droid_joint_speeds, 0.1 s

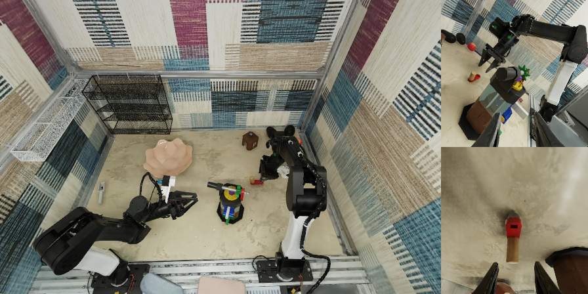R joints -2 110 86 -64 -19 93, 370 -265 78, 3 33 -94, -100 9 0, 39. L joints -35 85 13 78 39 -41, 214 27 186, 27 -96 10, -78 -16 61, 35. Camera -132 -73 893, 64 -1 -77, -3 -100 -1

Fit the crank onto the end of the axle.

[0.01, 0.02, 0.01, -0.01, 0.01, -0.02, 0.57, 0.00, 0.00, 0.00, 0.00, 0.00, 0.00, 0.63]
